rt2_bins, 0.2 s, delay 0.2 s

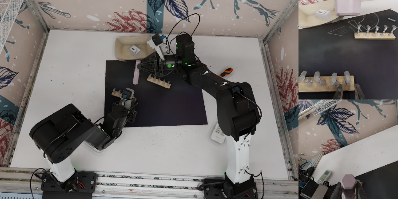R 425 62 187, -9 99 -11, 90 3 -44, 19. L 336 96 36, 86 -29 -43, -32 -95 0, 17. Camera -41 17 891, 42 0 -91, 5 -100 2

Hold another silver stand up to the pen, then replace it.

0 128 128 128 128 128 128 237 128 128 128 128 128 128 205
